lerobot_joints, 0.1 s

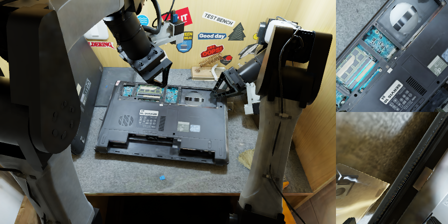R joints -17 147 124 -94 -40 115, 412 -162 36, -15 72 -68, -56 51 66, 65. L joints -13 101 92 -68 16 39, 356 25 166, 16 -31 -94, -81 -58 5, 78. Camera -80 -2 550, 64 -1 -77, -1 -100 1
{"right_j1.pos": -17.0, "right_j2.pos": 146.9, "right_j3.pos": 123.8, "right_j4.pos": -94.1, "right_j5.pos": -40.1, "right_j6.pos": 115.1, "right_grip.pos": 70, "left_j1.pos": -12.6, "left_j2.pos": 100.6, "left_j3.pos": 91.7, "left_j4.pos": -67.6, "left_j5.pos": 15.6, "left_j6.pos": 39.5, "left_grip.pos": 85}

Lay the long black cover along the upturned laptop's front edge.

{"right_j1.pos": -17.6, "right_j2.pos": 144.1, "right_j3.pos": 121.4, "right_j4.pos": -93.2, "right_j5.pos": -39.4, "right_j6.pos": 114.8, "right_grip.pos": 83, "left_j1.pos": -11.4, "left_j2.pos": 85.9, "left_j3.pos": 81.3, "left_j4.pos": -64.5, "left_j5.pos": 13.4, "left_j6.pos": 28.4, "left_grip.pos": 80}
